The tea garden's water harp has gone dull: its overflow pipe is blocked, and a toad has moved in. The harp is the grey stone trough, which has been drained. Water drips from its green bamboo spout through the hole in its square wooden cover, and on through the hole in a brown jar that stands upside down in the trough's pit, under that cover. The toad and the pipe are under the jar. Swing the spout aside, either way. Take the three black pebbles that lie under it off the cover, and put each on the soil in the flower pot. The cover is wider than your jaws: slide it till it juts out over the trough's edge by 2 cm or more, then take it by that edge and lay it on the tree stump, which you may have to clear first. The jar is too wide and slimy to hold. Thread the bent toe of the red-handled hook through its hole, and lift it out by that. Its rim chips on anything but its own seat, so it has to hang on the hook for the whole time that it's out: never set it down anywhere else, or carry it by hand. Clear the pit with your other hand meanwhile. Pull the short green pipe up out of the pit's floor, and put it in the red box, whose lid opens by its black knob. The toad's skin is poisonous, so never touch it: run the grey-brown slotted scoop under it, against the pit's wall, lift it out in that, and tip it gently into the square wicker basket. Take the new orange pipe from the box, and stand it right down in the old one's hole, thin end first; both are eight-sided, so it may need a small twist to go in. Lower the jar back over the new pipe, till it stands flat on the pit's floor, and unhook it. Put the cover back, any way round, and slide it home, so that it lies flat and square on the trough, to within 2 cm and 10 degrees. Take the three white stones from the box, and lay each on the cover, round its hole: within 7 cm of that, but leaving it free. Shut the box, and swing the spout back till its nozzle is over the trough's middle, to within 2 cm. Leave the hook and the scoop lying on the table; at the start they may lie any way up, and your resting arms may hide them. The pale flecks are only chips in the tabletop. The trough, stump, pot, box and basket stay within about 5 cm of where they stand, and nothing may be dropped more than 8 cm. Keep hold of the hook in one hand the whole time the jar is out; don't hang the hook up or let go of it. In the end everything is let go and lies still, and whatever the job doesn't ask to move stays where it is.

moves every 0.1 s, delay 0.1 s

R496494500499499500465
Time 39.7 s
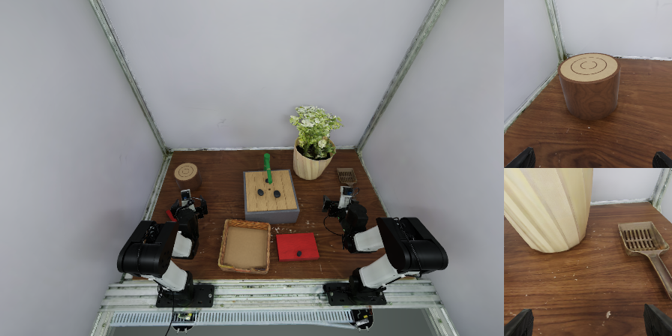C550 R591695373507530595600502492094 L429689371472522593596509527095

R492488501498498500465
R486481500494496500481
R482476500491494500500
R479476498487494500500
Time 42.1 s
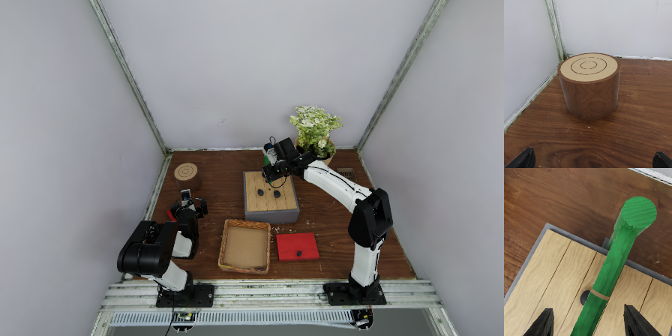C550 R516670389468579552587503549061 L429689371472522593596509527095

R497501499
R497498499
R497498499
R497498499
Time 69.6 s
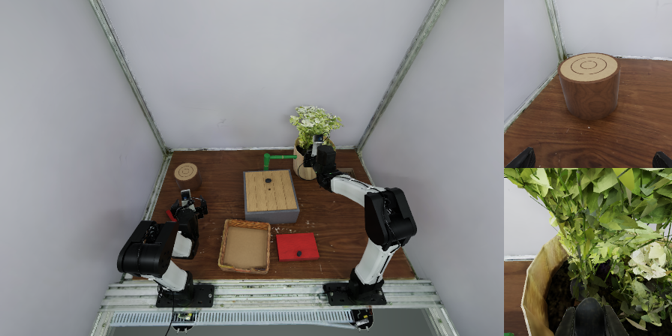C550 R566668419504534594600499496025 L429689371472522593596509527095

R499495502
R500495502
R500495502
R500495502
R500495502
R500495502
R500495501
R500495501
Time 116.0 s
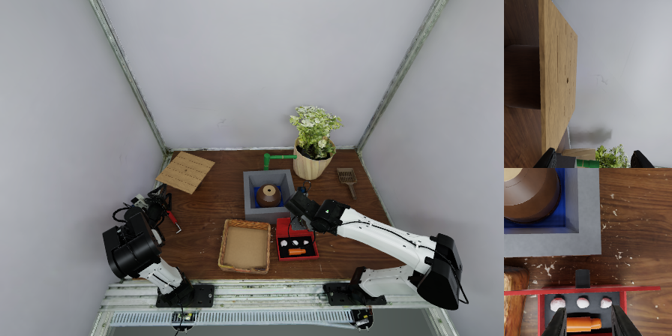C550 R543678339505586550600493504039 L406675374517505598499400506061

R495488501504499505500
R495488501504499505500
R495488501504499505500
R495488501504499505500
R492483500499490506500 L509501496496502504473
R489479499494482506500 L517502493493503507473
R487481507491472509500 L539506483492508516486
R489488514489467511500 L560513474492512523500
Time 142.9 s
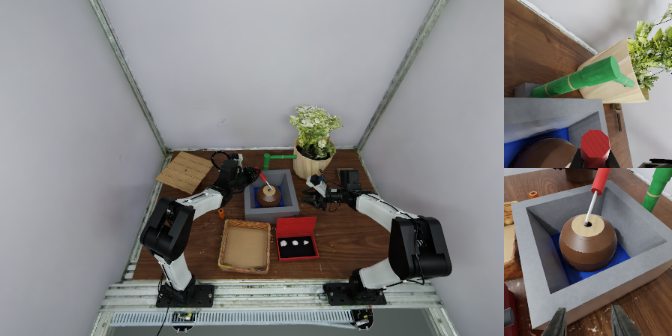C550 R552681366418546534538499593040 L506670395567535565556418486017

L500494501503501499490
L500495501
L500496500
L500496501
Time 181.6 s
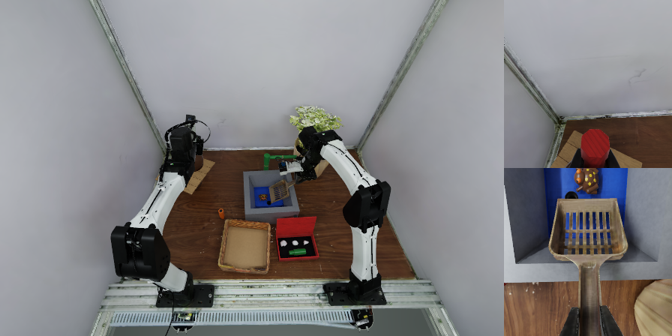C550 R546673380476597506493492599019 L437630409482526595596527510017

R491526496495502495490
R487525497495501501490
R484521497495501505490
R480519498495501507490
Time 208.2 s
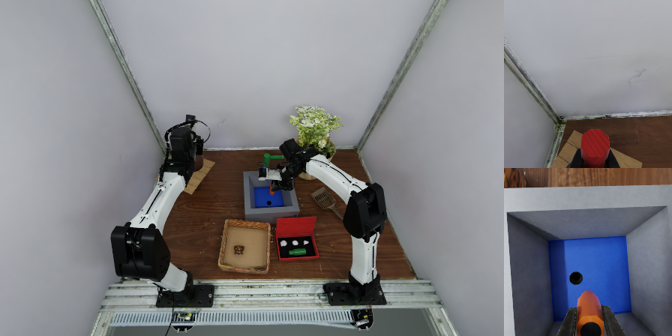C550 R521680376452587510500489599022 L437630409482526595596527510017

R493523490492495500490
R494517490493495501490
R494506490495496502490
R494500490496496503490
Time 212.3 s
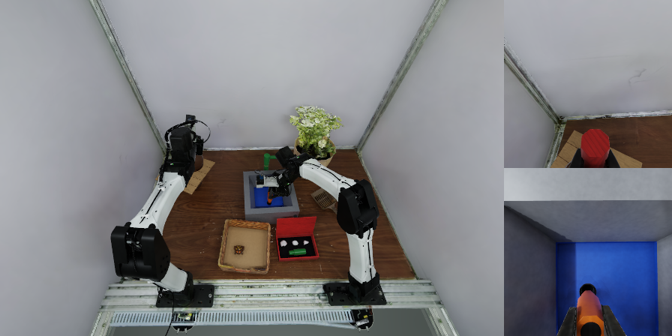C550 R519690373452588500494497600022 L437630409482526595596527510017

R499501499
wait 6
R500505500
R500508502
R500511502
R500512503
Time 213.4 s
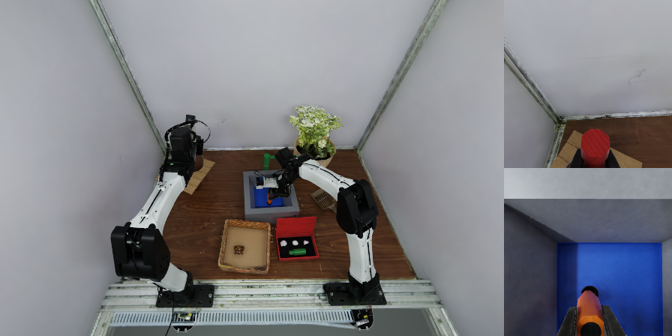C550 R518692373452587499494498600022 L437630409482526595596527510017

R500512502
R500512502
R501512501
R501512501
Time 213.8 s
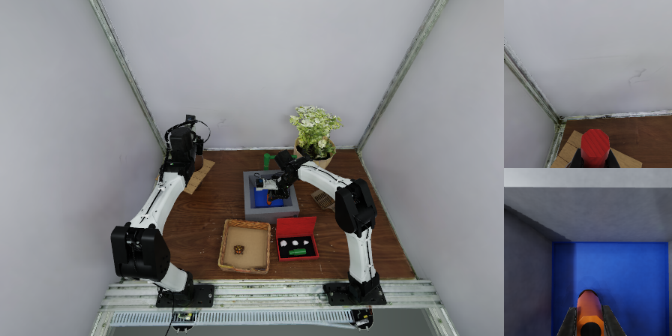C550 R518696373452588499493497600022 L437630409482526595596527510017

R500509501
R500506501
R501505500
R501505500
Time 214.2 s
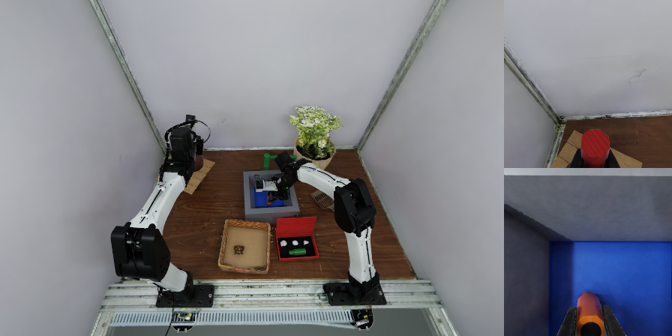C550 R518698373451587499493497600022 L437630409482526595596527510017

R501505500
R501505500
R501505500
R501505500
R501505500
R501505500
R501505500
R501505500
R501505500
R501505500
R501505500
R501505500500501499534
R501505500500501499534
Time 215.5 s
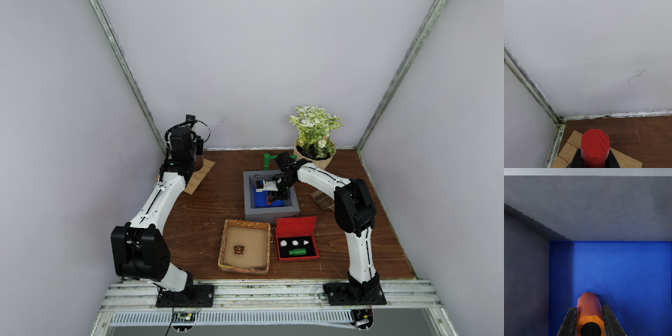C550 R518698373451587499493497600026 L437630409482526595596527510017

R501504500500501499524
R500500502
R501499502
hold
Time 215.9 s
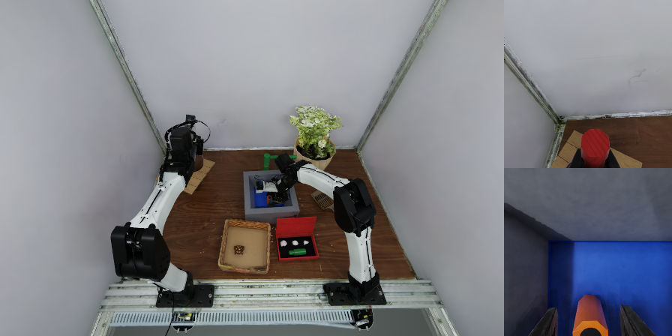C550 R518699373451587499493497600054 L437630409482526595596527510017

R502487500502501500500 L511500496500502500490
R502475499503501501500 L523500493500505500490
R501453502506502505500 L535501488500508500490
R499432505510502509500 L546501483500511500490
R511422506511509521500 L549498479500511500490
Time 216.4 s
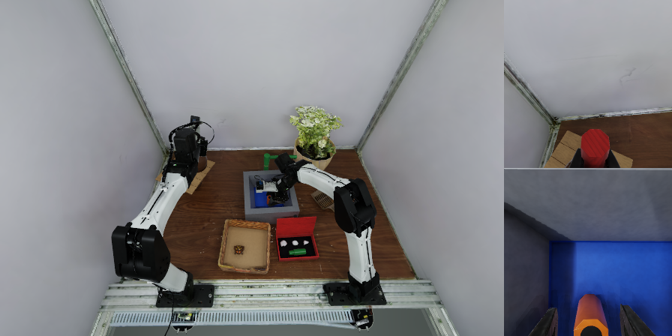C550 R518696372450586500493496600054 L446631407489528596596527503017

R523421506510515531500 L548496478501511500490
R546434498506520536500 L547497478501511500490
R557446496504521538500 L545501479500511500490
R561453494506520536500 L543501480500510500490
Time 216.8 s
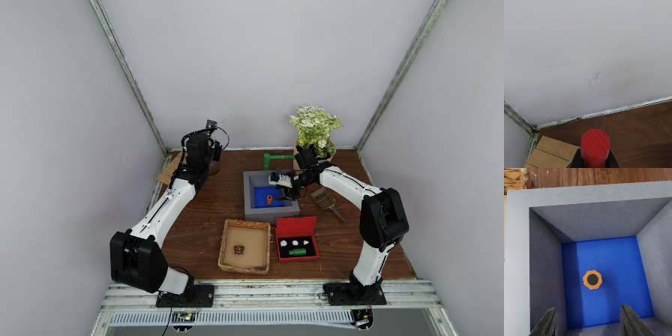C550 R529682370432572512510493599054 L461630402501526596596527492017

R562454492509519534500 L543500480500510500490
R548472494508516524500 L544500479500510500490
R534492494505512514500 L544499479500510500490
R515503499504505507500 L543500479500510500490
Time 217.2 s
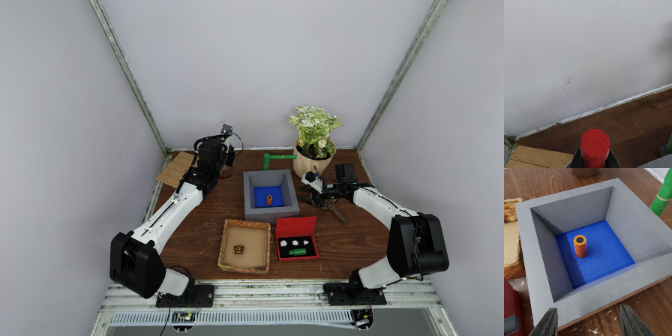C550 R551679365419550531536500593054 L479630396516526595593527477017

R506506502504502504500 L542501479500510500490
R503496506505502502500 L541501479500509500490
R503493507504502502500 L542501480500509500490
R503492507503502501500 L543501481500509500490
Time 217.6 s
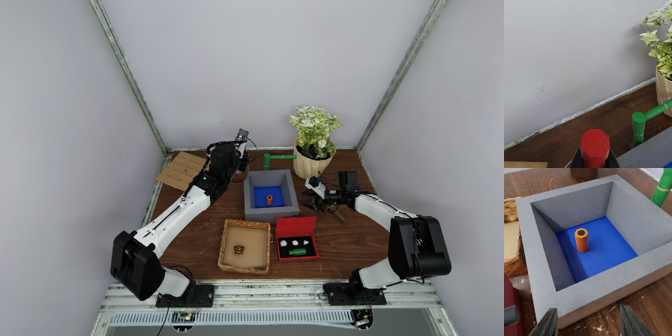C550 R551682364418548532536500593054 L492630390527526593590527466017

R503493505502502501500 L543500482500509500490
R503494504 L544500484500509500490
R503494504 L546500486500509500490
R503495504 L547498487501509500490
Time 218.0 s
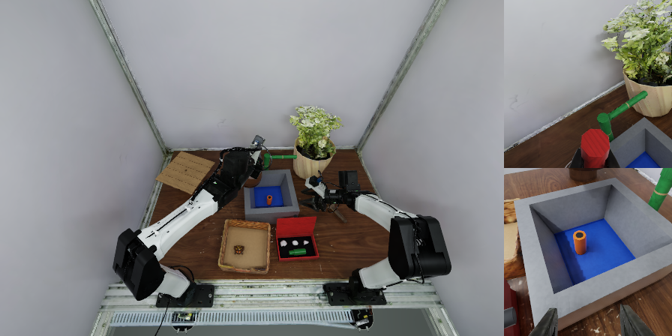C550 R551682365418547532536499593054 L506631383538527589585528455017

R503495504 L547495487501509499490
R503495504 L545497487501508499490
R503495503 L544500487501508498490
R503495503 L532511491501505499490
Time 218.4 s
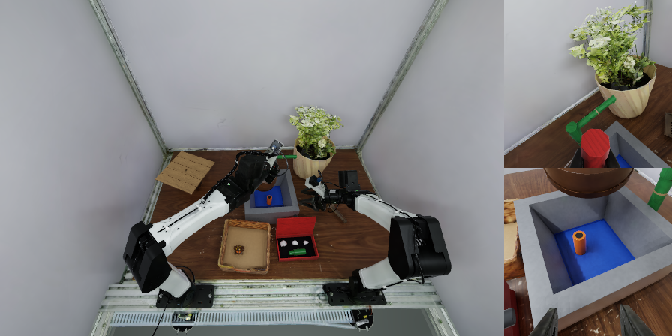C550 R551682365418547533536499593054 L523632377549528583578528444017

R503495503 L521520496
R503495503 L510527501
R503495503 L505534502
R503495503 L504532502
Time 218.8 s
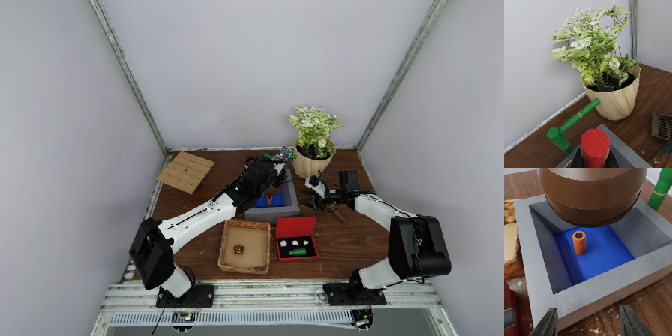C550 R551682365418547533537499593054 L527639376551527581577528442017

R502495502 L504525502
R501495502 L504514502
R501495501 L504509502502499498490
R501496501 L503507501
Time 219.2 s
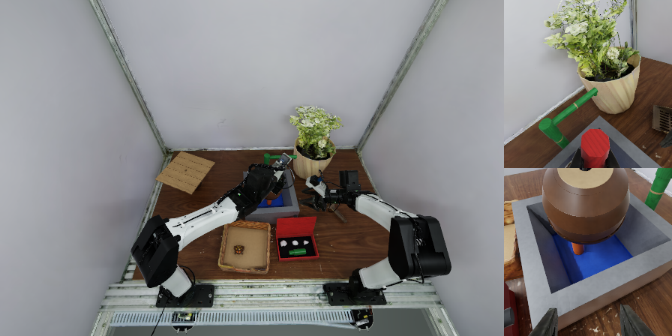C550 R551682365418547533538500593054 L528644376551528581577528442017

R501495501 L503508501
R500495501 L503509501
R500495501 L502509500
R501496501 L502510500
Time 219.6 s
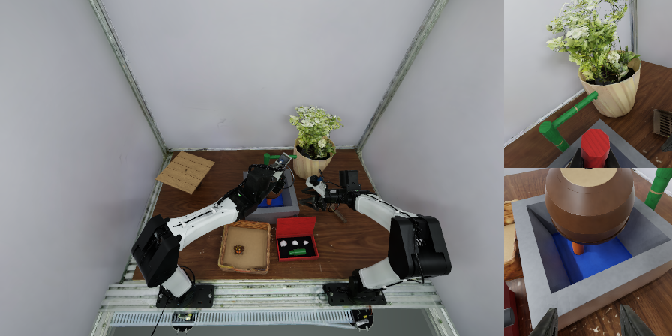C550 R552682365418547533538500593054 L528644376552525582577527443017

R500496501 L502510500
R500495501 L502510500
R501495501 L502509500
R501496501 L502509500
R500496501 L502509500
R500496501 L502509500
R500496501 L502509500
R500496501 L502509500
R500496501 L502507500
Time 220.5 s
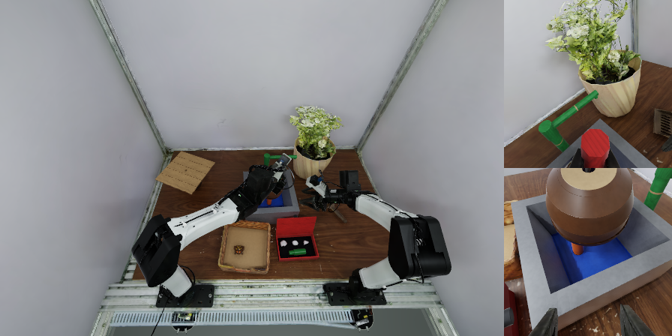C550 R552682365418546534538500593054 L528645376551526582577528443017

R500496501 L501503500
R500496501
R500496501
R500496501
R500496501
R500496501
R500496501 L500505500
R500496501 L500510500
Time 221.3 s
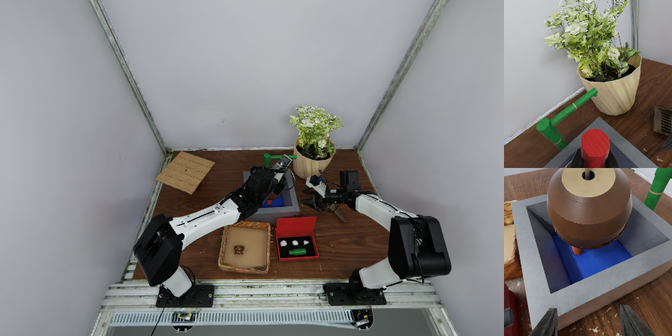C550 R552682365418546534538500593054 L528646376551526582578528443017

R500496501 L500518499
R500497501 L500522499
L500523500
L500520500
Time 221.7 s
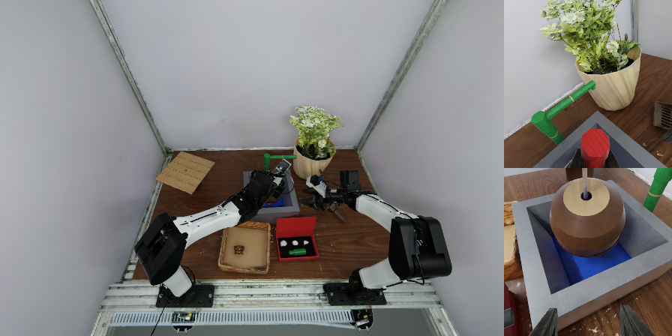C550 R552681365418546534538499593054 L528654376550528582577528443017

L500518501
L500516500
L499515503
L497513505500499498490
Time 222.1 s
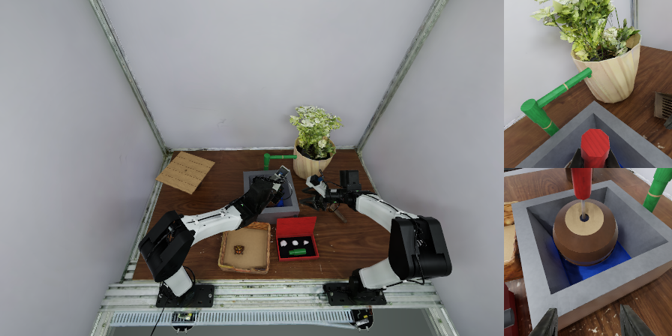C550 R552681366418546534538499593054 L527661375550528582577528443017

L495509507499499497490
L494505508498499497490
L492507508497500497490
L491509510496500498490
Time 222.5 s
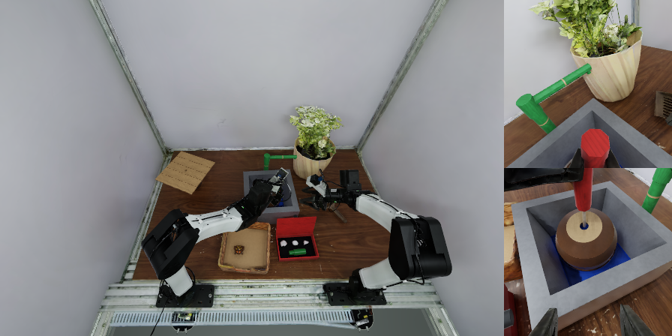C550 R552681366418546534538498593054 L527663376550527582578526444017

L491512510493501498490
L493513509491501498490
L495517507486502496490
L496520505481502494490
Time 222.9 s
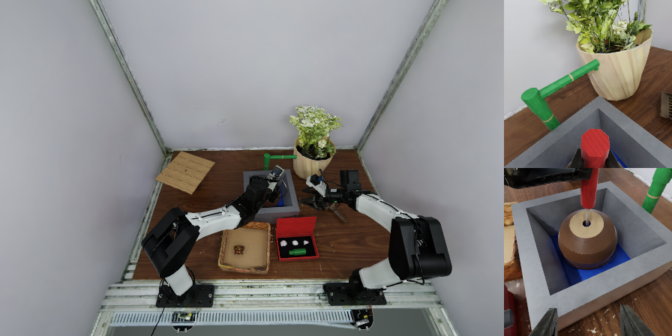C550 R552681366418546534538498593054 L524665379549529582580521444017

L496516507476502489490
L495510509474501484490
L492505512474500481490
L490507512473499481490
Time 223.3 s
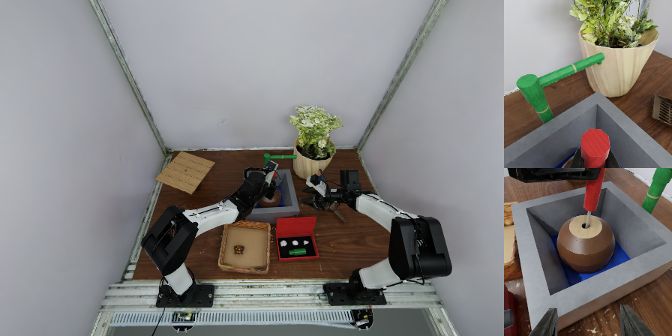C550 R552681366418546534538498593054 L522666383553535577582501443017

L490506511475499479490
L489504511477499477490
L488505509478499476490
L488505509479499475490
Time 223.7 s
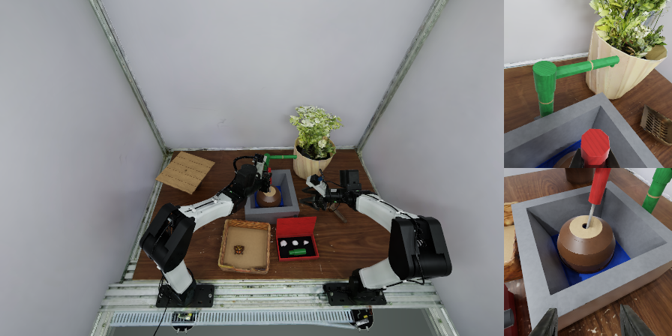C550 R552681366418546534538499593054 L517666388557538573582473450017

L488506508480499475490
L487506508481499474490
L487508507481499474490
L487509506481498474490
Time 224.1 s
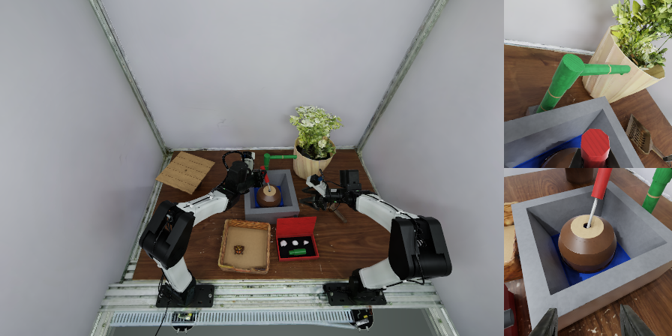C550 R552681366418546534538499593054 L510668392562536570574444463017

L488509505481498474490
L489510504481498474490
L489513503481498478490
L489515502481497482490
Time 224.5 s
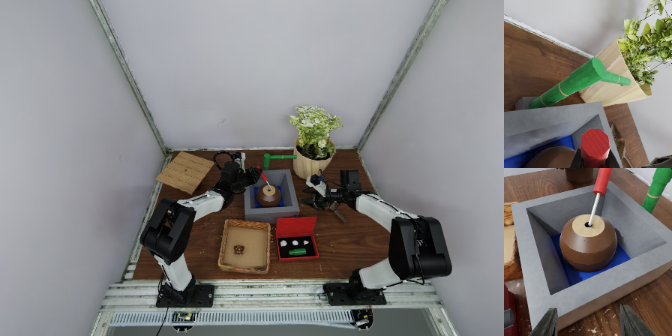C550 R552681366418546534538499593054 L506669395567530568559423477017

L496506497485499489490
L503497493490501494490
L507490490494503500490
L508483490498504504490
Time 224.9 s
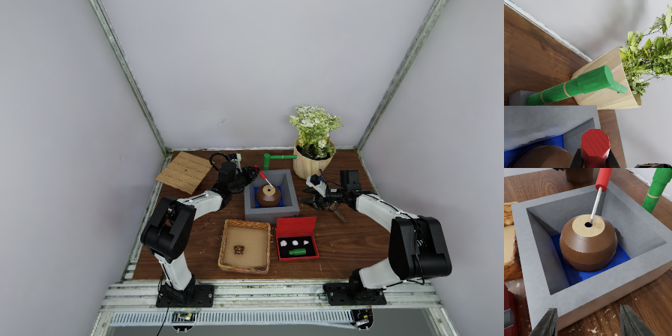C550 R552681366418546534538499593054 L505669396567530568552416485017

L509475490500504506490
L508471491503504507490
L505478492502503507490
L501487493501502507490
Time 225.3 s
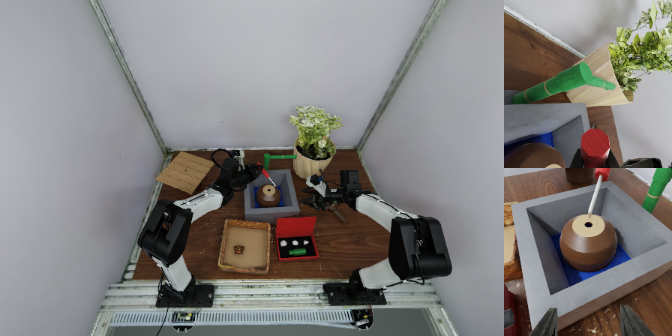C550 R552681366418546534538499593054 L508662394569529566553418481017

L499496494499501506490
L498498495498501505490
L498497496498501504490
L499495496499501503490
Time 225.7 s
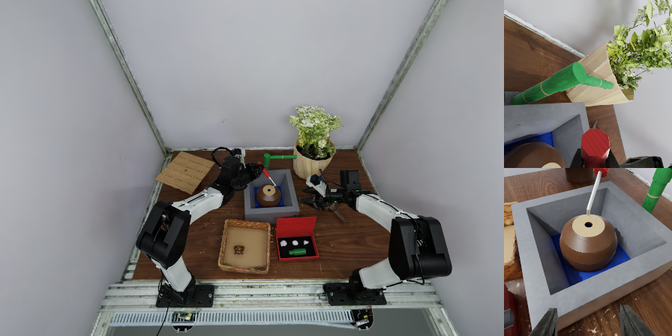C550 R552681366418546534538499593054 L509662394568531566556420480017

L499493496499501503490
L499493496
L499493496
L499493496
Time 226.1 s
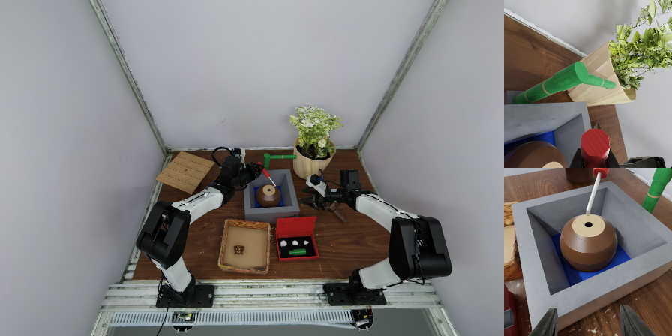C550 R552681366418546534538499593054 L509662394568532566557420481017

L499493496
L499493496
L500497497
L500502498
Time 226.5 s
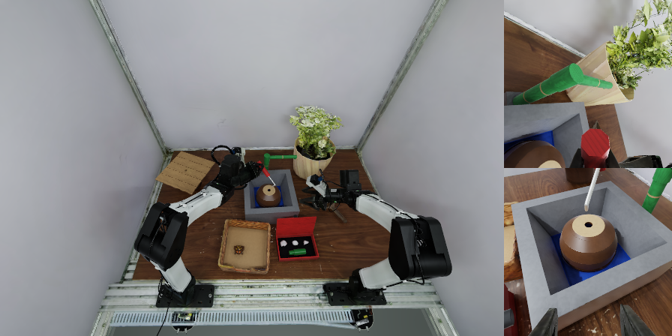C550 R552681366418546534538499593054 L508659393568532566558421480017

L500505498
L500504498
L501504499
L500503499
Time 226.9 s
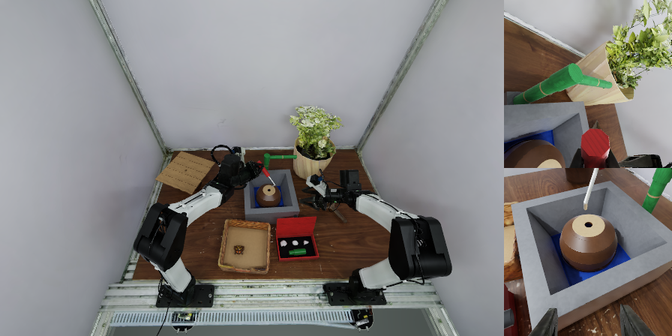C550 R552681366418546534538499593054 L508659393567533566558421480017

L500503499
L501503499
L501503499
L500503499
L501503499
L497495497497500500490
L493487496494500500490
L469491484485494498490
L446498473477487495490
L428510464471482493490
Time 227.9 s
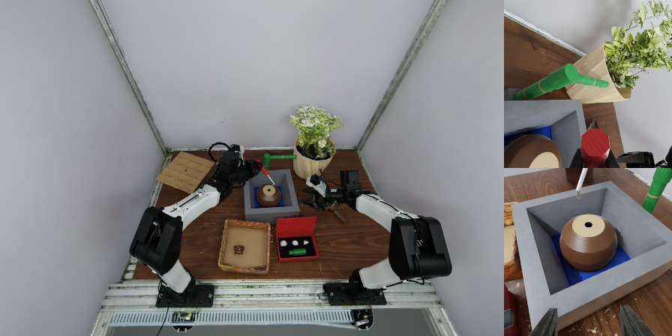C550 R552681366418546534538499593054 L503652390565535567557419487017

L422524461468479492490
L425533461467479491490
L428537460467478490490
L430537461469476488490
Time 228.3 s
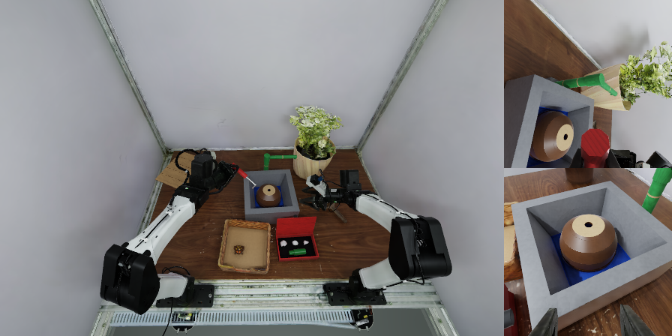C550 R552681366418546534538499593054 L480650381553543573551415513017

L432536461471474486490
L433539464474473484490
L434542467476472483490
L439550473480473483490
